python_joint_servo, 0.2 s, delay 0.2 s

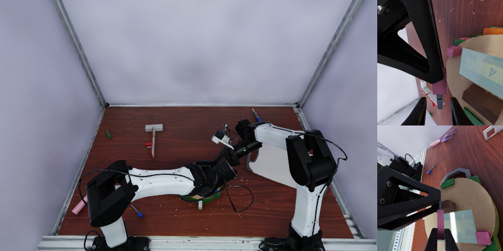R joints 19 114 76 -55 -66 -49, 282 -42 125, -32 86 -40, 77 -1 -64, 7. L joints -65 98 64 -29 -44 36, 268 7 128, 77 -1 -64, -64 1 -77, 33. Camera -155 47 862, 66 2 -75, 1 -100 -2
right.servo_j([0.323, 1.982, 1.321, -0.954, -1.155, -0.849])
right.gripper.move(0.007)
left.servo_j([-1.132, 1.706, 1.109, -0.502, -0.766, 0.631])
left.gripper.move(0.033)

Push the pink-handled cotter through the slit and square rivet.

right.gripper.move(0.000)
left.servo_j([-1.215, 1.657, 1.186, -0.730, -0.772, 0.427])
